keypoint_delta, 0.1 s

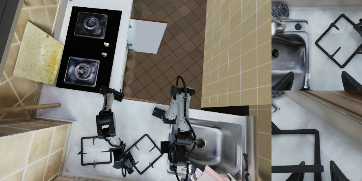R -25 1040 -390, 55 51 -66, -77 1 -63, 44. L 204 856 -245, -6 87 -49, -99 0 12, 83. Camera 1070, 0 99 15, 100 0 0

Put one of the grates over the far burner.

R500501500497501498504502504 L500500500496500501504500499
